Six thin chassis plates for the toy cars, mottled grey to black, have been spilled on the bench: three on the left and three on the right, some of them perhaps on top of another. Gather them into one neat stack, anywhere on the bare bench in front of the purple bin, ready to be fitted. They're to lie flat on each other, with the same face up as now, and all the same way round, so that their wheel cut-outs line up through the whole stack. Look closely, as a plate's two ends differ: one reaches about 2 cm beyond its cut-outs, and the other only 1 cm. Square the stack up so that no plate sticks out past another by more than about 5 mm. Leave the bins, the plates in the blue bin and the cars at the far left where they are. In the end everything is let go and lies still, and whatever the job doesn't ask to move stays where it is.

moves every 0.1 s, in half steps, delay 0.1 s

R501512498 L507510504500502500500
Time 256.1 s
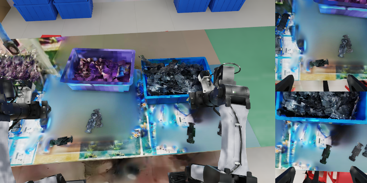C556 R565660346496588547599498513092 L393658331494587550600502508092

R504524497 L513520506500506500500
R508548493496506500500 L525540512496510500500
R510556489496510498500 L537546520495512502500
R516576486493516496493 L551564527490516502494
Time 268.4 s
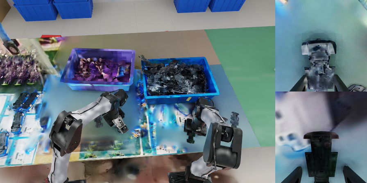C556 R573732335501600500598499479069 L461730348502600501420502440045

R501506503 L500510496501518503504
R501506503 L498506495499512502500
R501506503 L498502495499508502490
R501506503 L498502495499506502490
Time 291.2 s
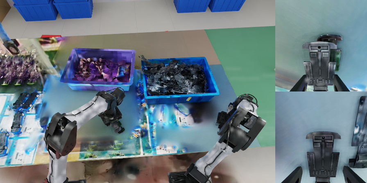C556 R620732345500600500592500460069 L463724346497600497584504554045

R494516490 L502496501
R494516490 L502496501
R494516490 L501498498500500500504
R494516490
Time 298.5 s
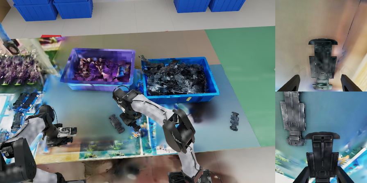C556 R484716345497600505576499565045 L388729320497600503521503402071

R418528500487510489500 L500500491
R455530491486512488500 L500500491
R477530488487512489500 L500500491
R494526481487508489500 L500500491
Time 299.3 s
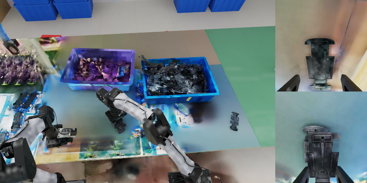C556 R467723350499600503578498562045 L387730319498600502520502402071

R501506476492504494500 L502494501
R502508474492504494500 L502494501
R502508474492502494500 L502494501
R502508474492502494500 L502496501
R502508474492502494500 L502496501
R502508474492502494500 L502496501
R501508476492502494500 L502496501
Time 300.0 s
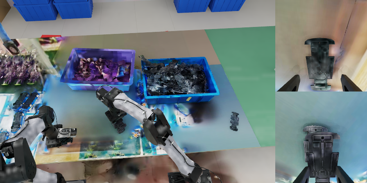C556 R467723350500600503578498562045 L387730319498600502520502402071

R502508479492502494500 L502496501
R502506487495504497500 L502496501
R504502493 L502496501
R503500495 L504496502
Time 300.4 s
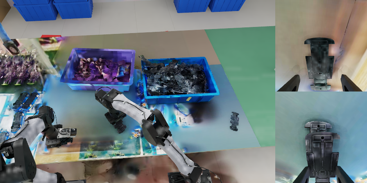C556 R467724348502600501578498562045 L387730319498600502520503402071

R503500495 L504496502
R503500495
R503500495
R503500495
R503500495
R503500495
R503500495
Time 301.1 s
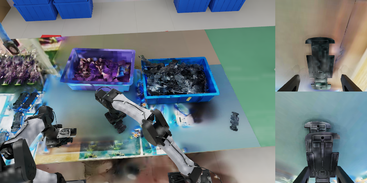C556 R467724348502600501579498562045 L387729319498600503520503402071

R503500495
R503500495
R503500495
R503500495
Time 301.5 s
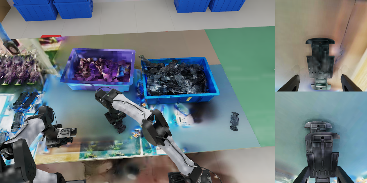C556 R467724348502600501579498561045 L388729319498600503520503402071

R504500497
hold
hold
hold
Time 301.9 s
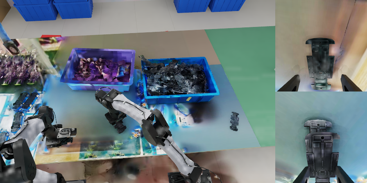C556 R467724347502600500579498561045 L388729319498600503520503402071

R495502502 L500502500
R487508503500504500500 L500506500
R483514503 L500510500
R478522505500506500500 L500512500
R480526504 L500516500
R483524503 L500520500
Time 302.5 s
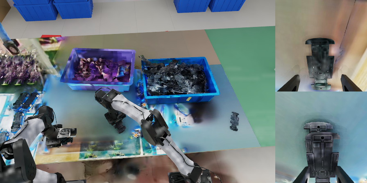C556 R466726348503600499581498559045 L388729319498600503520503402071

R486516502 L499522502
R487512503 L499522502
R487510505 L499520502498498499500
R487510505 L501522498
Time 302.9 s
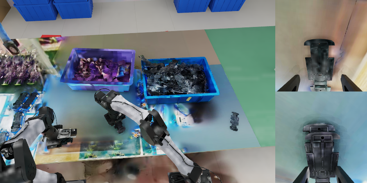C556 R466727347503600499581498558045 L388730319498600504520504402071

R487510505 L501520498
R487510505 L501520498
R487510505 L501518498
R487508505 L501518498
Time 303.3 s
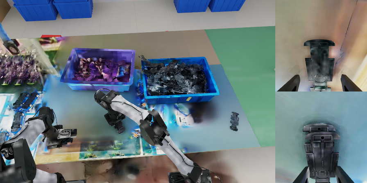C556 R466728347504600498581498558045 L388731319498600504520504402071

R488504505 L501518498
R488500507 L501518498
R488498507504500504500 L501518498
R488498507504500504500 L501516498
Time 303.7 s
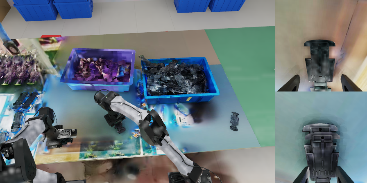C556 R466729347504600498581498558045 L388731319498600504520504402071

R489498508504500504500 L501512498
R488498510504500504500 L500506500
R488498510504500504500
R488498510504500504500
R488498510504500504500
R488498510504500504500
R489498508504500504500
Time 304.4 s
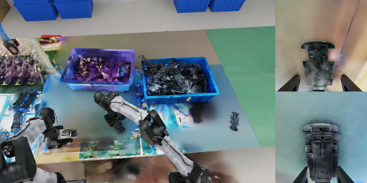C556 R466729347504600498581498558045 L388732318499600502520503402071

R489498508
R493500505
R496500504
R496500503
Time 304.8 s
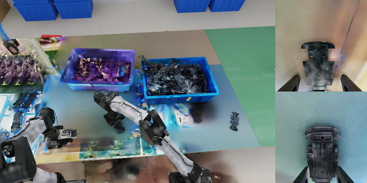C556 R465729347503600499581498558045 L388732318499600502520503402071

R496500503
R496500503
hold
R496500503
R496500503
R498500504
R499500506
R497500510
R497500510
R500502509
R507502504
R507502504
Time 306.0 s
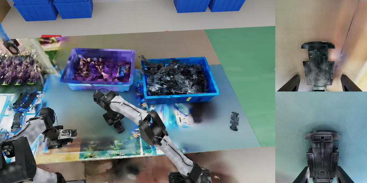C556 R464729348502600500581499558045 L388732318499600502520503402071

R507502504
R507502504
R505502503
R507502504
R507502504
R507502504
R507502504
R507502504
R505502503
R505502503
R505502503
R505502503
R504502500
R504502500
R504502500
R505502503
R505502503
R504502502
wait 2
R504502500
R504502497
R504500493
R504502493
R504502496
R504500497
R504498497
R504498497
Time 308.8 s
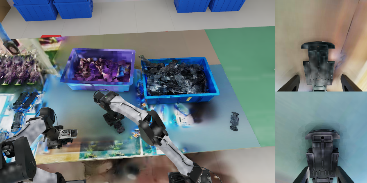C556 R464729348502600499581498558045 L388732318499600502520503402071

R504498497
R503498499
R504498497
R503496499
R501496498
R500492500
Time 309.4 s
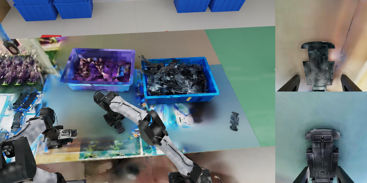C556 R464730347503600499581498558045 L388732318499600502520503402071

R500492500
R499492502
R500492500
R500492500
R499492502
R500492500
R499492502
R500492500
R499492502
R500492500
R500492500
R500492500
R500492500
R500492500
R499492502
R499490502
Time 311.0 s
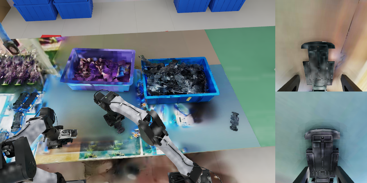C556 R465730347503600499581498558045 L388732318499600502520503402071

R498490499502498501534 L500504500498500499466
R497490501502498501534 L500504500498500499466
R497490501501500503521 L498502504500500500482
R498490499 L499502502500500500493
